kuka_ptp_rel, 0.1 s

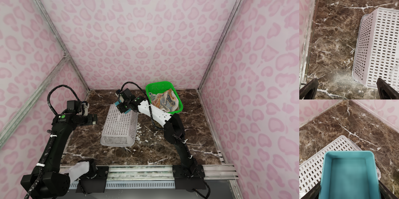R joints 47 124 117 -37 -1 2, 398 132 198, 45 54 -71, 73 -68 -5, 75. L joints 7 62 65 -61 0 0, 266 334 214, 47 6 -88, 11 -99 -1, 96. Camera -120 -61 904, 63 0 -78, -1 -100 0

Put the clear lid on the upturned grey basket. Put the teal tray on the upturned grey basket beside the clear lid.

R: PTP_REL {A1 0.24, A2 1.07, A3 0.91, A4 0.37, A5 -0.06, A6 -0.20}
R: GRIP(69.4)
L: PTP_REL {A1 0.50, A2 -0.05, A3 -0.03, A4 0.00, A5 0.12, A6 -0.03}
L: GRIP(96.7)
